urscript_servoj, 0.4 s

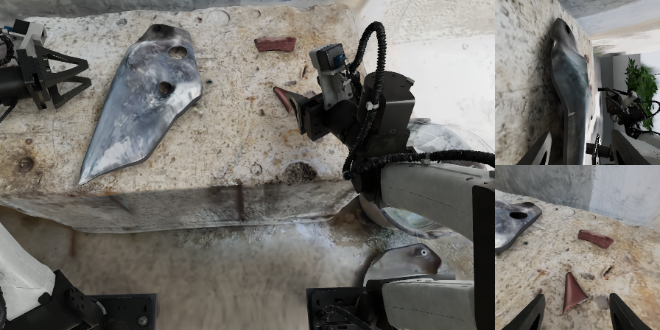R joints 4 88 24 37 -21 -10, 372 -140 82, 80 42 -43, 46 -89 -1, 62. L joints 27 135 94 -69 73 30, 419 263 73, 35 -90 -27, -5 -31 95, 58. Camera 40 -20 617, 34 -2 -94, -3 -100 1
servoj([0.0748, 1.5315, 0.4183, 0.6398, -0.3721, -0.1714]) # right
rq_move(87) # right
servoj([0.4779, 2.3525, 1.6356, -1.2002, 1.2767, 0.5236]) # left
rq_move(99) # left

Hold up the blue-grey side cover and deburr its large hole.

rq_move(85) # right
servoj([0.4781, 2.3356, 1.6531, -1.2189, 1.2602, 0.5366]) # left
rq_move(97) # left
